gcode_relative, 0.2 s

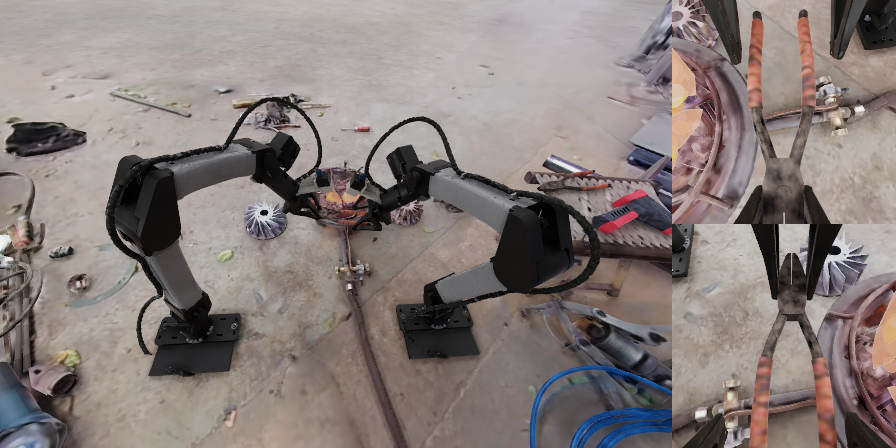R 224 -107 180, 8 74 -66, 99 -12 -2, 75. L 245 1 177, -13 -68 -72, -98 17 2, 25. Camera -256 0 715, 65 -7 -76, -7 -100 3

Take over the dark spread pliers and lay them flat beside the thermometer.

T1 G91 G1 X0.3 Y0.8 Z-2.2 A0.0 B0.1 C0.2 S75.3
T2 G91 G1 X0.0 Y0.0 Z0.0 A0.0 B0.0 C0.0 S11.0
